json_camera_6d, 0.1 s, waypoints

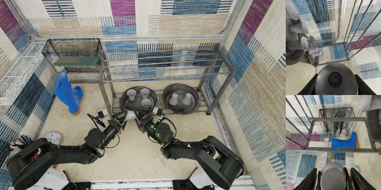R -34 98 778, -69 -60 40, -4 59 81, 61. L -89 102 771, 60 -69 40, 2 -49 -87, 60. Camera 885, -1 -63 -78
{"right": {"position": [-0.034, 0.098, 0.778], "rotation": [0.721, -0.541, 0.433, -0.040, 0.591, 0.806], "gripper": 0.061}, "left": {"position": [-0.089, 0.102, 0.771], "rotation": [-0.802, -0.532, 0.273, 0.025, -0.485, -0.874], "gripper": 0.060}}

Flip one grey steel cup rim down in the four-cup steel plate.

{"right": {"position": [-0.034, 0.098, 0.778], "rotation": [0.721, -0.538, 0.436, -0.038, 0.598, 0.800], "gripper": 0.039}, "left": {"position": [-0.089, 0.102, 0.771], "rotation": [-0.804, -0.528, 0.273, 0.017, -0.480, -0.877], "gripper": 0.054}}
